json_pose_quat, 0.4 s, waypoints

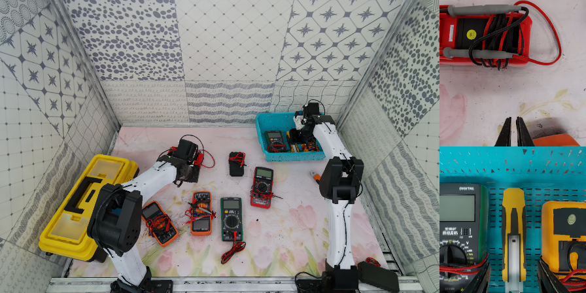R 593 -311 69, 42 4 -91, 6 -100 -1, 51. L 403 171 79, 45 -8 -89, -17 -99 0, 9. Camera -104 56 889, 63 -1 -78, -1 -100 1
{"right": {"position": [0.593, -0.311, 0.069], "rotation": [0.012, -0.976, -0.030, -0.213], "gripper": 0.051}, "left": {"position": [0.403, 0.171, 0.079], "rotation": [0.019, 0.969, -0.084, 0.233], "gripper": 0.009}}

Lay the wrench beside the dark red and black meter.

{"right": {"position": [0.551, -0.336, 0.143], "rotation": [0.012, -0.971, -0.063, -0.230]}, "left": {"position": [0.409, 0.176, 0.087], "rotation": [0.019, 0.966, -0.089, 0.243], "gripper": 0.008}}
